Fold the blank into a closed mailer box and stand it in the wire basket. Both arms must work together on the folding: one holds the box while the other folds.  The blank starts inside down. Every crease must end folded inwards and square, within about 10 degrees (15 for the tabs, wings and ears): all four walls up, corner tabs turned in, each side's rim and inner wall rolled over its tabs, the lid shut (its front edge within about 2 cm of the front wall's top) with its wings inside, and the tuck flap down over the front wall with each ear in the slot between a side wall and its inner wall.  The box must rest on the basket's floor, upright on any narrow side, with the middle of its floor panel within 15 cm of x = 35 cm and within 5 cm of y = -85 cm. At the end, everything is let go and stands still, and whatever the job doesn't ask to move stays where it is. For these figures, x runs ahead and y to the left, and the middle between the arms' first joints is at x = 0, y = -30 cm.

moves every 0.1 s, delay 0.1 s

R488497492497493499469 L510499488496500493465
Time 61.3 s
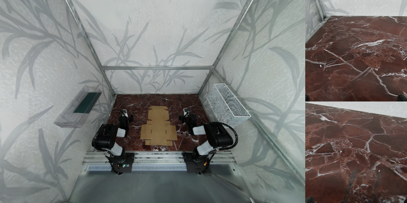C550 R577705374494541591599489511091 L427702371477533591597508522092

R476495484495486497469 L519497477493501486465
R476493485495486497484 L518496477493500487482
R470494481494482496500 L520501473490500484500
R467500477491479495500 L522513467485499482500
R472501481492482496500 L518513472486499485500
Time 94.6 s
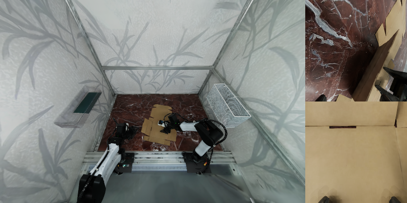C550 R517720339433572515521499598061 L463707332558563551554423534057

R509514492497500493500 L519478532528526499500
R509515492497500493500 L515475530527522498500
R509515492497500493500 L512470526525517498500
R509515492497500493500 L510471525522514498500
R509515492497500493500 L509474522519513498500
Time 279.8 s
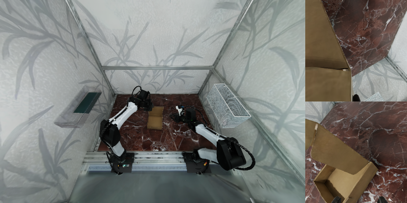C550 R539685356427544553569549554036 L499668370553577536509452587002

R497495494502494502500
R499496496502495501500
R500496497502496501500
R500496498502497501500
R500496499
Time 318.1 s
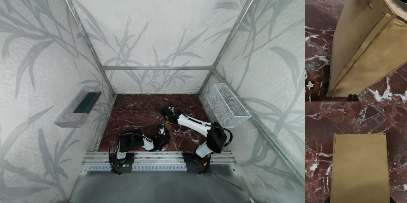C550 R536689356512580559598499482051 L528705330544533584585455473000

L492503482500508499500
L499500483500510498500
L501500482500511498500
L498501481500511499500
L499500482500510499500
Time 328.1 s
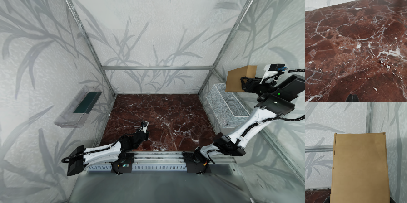C550 R639581357507513599600499493051 L486685328538543582591501458000

R515529505491494503500
R506541505486495503500
R498549506482496504500
R498555506479497504500
R499559508475498504500
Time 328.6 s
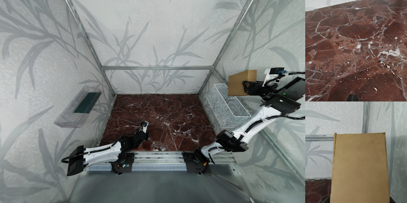C550 R642593358504527596600498496051 L486685328538543582591501458000

R501551507478499504500
R501554507477500504500
R500557507476500505500
R499552507478500504500
R501554509477500504500
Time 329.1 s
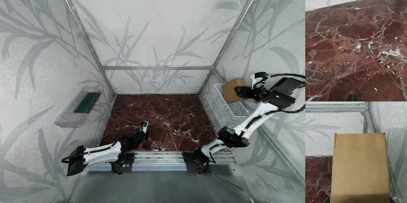C550 R642607361504547588600498497051 L486685328538543582591501458000

R502557508476501504500
R502552508478500503500
R502551507478500504500
R502548506480500503500
R500544505482500503500
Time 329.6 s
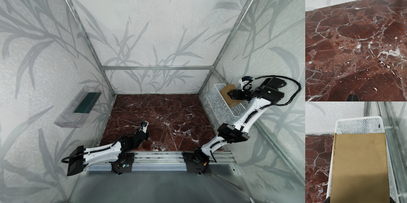C550 R643623365504566575600498496051 L486685328538543582591501458000

R498540503484500503500
R499533502487500504500
R500530502489500504500
R500529503490500504500
R498528503490499504500
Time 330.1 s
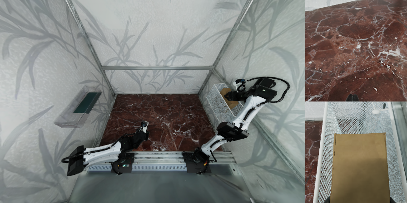C550 R644631365504575566600498496051 L486685328538543582591501458000

R498524504491499504500
R498519504493499503500
R498520503494499504500
R497521502495499504500
R497520501496499504500
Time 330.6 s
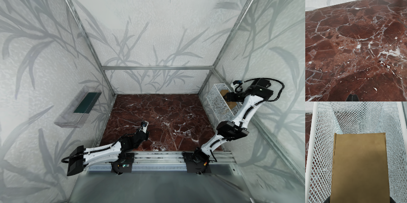C550 R644637366503579562600499496051 L486685328538543582591501458000

R496511500498499502500
R495505499
R495506499498499502500
R494506499497499503500
R494506499497499503500
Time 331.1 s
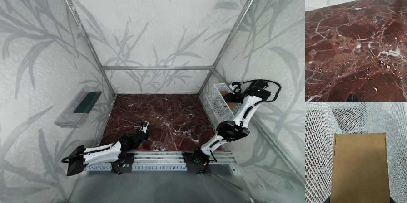C550 R644638366504578562600499495051 L486685328538543582591501458000

R494506499497499503500
R495506499497499503500
R495506499497499503500
R495505499498499503500
R495505499498499503500
R495505500498499503500
R495505500498499503500
R498505500499499502500
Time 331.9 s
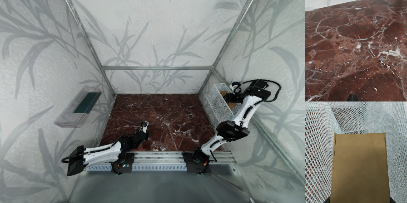C550 R644638366504579561600499495051 L486685328538543582591501458000

R501505500
R501505500
R500505500
R500505500
R500505500
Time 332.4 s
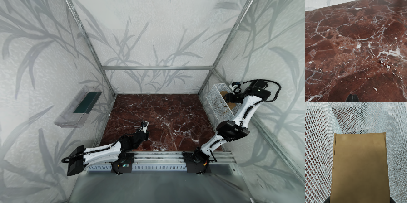C550 R644638366504579561600498496051 L486685328538543582591501458000

R500505500
R500505500
R500505500
R500505500
R500505500
R500505500
R500504500499499502514
R500503500499499502509
R500503500499500503507
R500500500500500500500
hold
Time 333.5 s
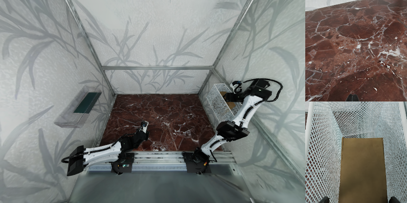C550 R644636367505577563600497497060 L486685328538543582591501458000

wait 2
R500496498
R500491497
R499483494504500502500
R499476490508500502500
R495461485514501502500
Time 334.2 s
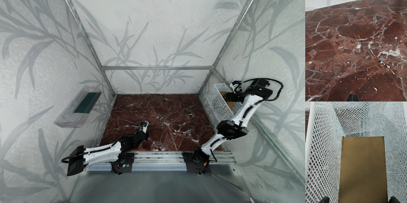C550 R644636366501578562600501498060 L486685328538543582591501458000

R490447482519501500500
R481433479524501498500
R474425475527502496500
R466424476529503494500
R463427478530503493500
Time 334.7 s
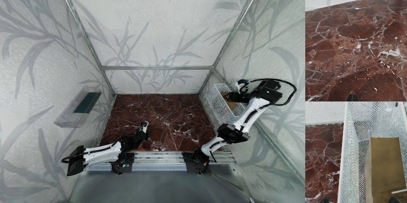C550 R632620357495564576600508500060 L486685328538543582591501458000

R465430480531504493500
R468430483532504492500
R483444491525504492500
R495456499519503492500
R506468504513503493500
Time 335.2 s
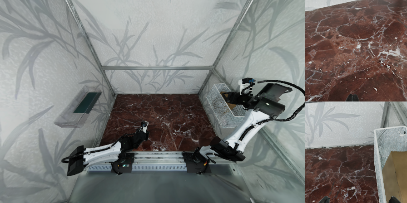C550 R619606350498546589600506499060 L486685328538543582591501458000

R510478505509503494500
R509480504508503494500
R508480503508503494500
R507480502508503493500
R506483500507503494500
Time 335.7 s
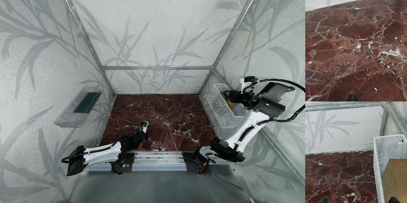C550 R621603352499542591600505499060 L486685328538543582591501458000

R504486499505502495500
R502491498503502496500
R501495497501501497500
R501497498
R501499498
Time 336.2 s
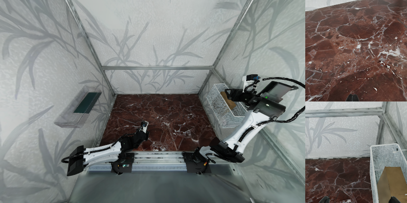C550 R621601352501539592600502498060 L486685328538543582591501458000

hold
R501502499
hold
hold
hold
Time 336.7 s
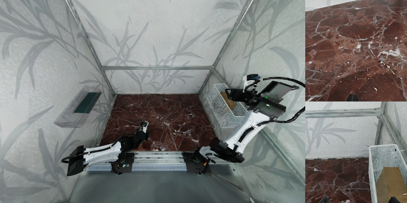C550 R621600352502539592600501498060 L486685328538543582591501458000

hold
hold
hold
hold
hold
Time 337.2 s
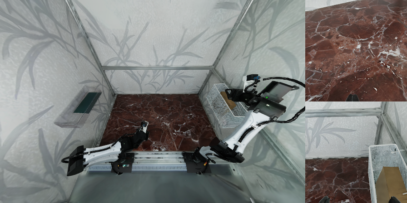C550 R621601352502539592600501498060 L486685328538543582591501458000

hold
hold
hold
hold
hold
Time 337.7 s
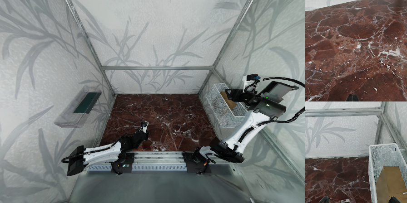C550 R621601352502539592600501498060 L486685328538543582591501458000

done
